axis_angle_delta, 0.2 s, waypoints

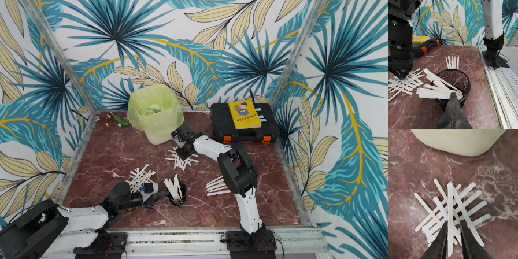R 404 -20 37, 31 27 -91, 67 -75 0, 21. L 165 45 106, 25 -94 -21, -97 -25 -3, 0. Camera -95 -62 877, 62 -2 -79, -2 -100 1

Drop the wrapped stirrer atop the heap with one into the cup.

right position: 0.4 1.0 -0.6; rotation: 0.42 -0.82 -0.39 1.2; gripper: 2.0
left position: -0.2 0.3 -1.2; rotation: 0.75 0.65 0.04 2.9
